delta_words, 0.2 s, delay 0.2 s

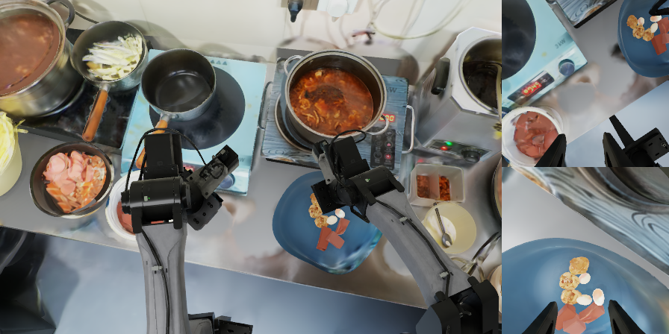R 183 907 245, -10 97 23, 92 0 39, 53. L -86 764 195, 26 93 26, 71 0 -70, 37. Camera 1018, 0 95 32, 100 0 0

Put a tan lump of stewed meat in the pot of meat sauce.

R left 12 down 8 away 8 tipaway 0 close 1 L left 1 down 2 away 1 tipaway 0 open 1
